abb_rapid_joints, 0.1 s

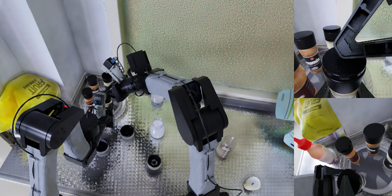R joints 22 109 74 -12 -45 -10, 393 55 138, 18 83 -53, 81 -43 -40, 0. L joints -27 119 25 84 -11 -1, 393 61 71, 95 -28 -16, -28 -96 -1, 37. Camera -139 -46 805, 60 -6 -80, -10 -100 0
T_ROB_R: MoveAbsJ [22.0,109.4,73.7,-12.2,-44.6,-9.7], vmax, fine, tool0;
T_ROB_R: g_MoveTo 0.0;
T_ROB_L: MoveAbsJ [-27.4,118.7,24.9,84.3,-11.0,-1.3], vmax, fine, tool0;
T_ROB_L: g_MoveTo 37.4;

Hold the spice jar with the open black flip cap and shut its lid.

T_ROB_R: MoveAbsJ [21.9,109.1,75.2,-14.9,-44.1,-9.6], vmax, fine, tool0;
T_ROB_L: g_MoveTo 59.4;
